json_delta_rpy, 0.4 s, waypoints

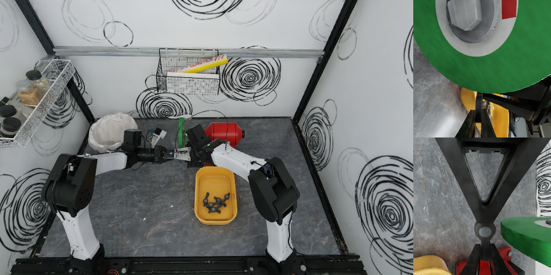R 399 14 132, 45 44 -78, 86 1 50, 12. L 396 66 138, 16 -94 -30, -43 -34 84, 8. Camera -133 -55 883, 64 -1 -76, -1 -100 1

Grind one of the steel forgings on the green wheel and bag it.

{"right": {"position": {"x": 7.3, "y": 1.0, "z": 8.4}, "rotation": {"roll": 0.0, "pitch": -1.5, "yaw": 0.6}, "grip": 0.00}, "left": {"position": {"x": 6.9, "y": 0.9, "z": 8.3}, "rotation": {"roll": 0.0, "pitch": -2.0, "yaw": 0.9}, "grip": 0.00}}
